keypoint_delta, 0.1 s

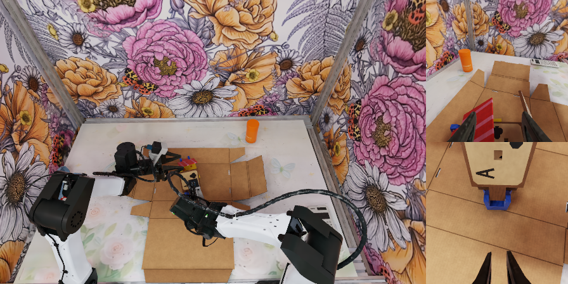R -54 807 361, -16 80 58, 96 -1 27, 17. L -126 741 512, 96 11 24, 25 -4 -97, 50. Camera 897, 0 77 63, 100 0 0

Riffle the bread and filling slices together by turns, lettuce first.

R500500500504500501496500499 L502487504501498493499498502
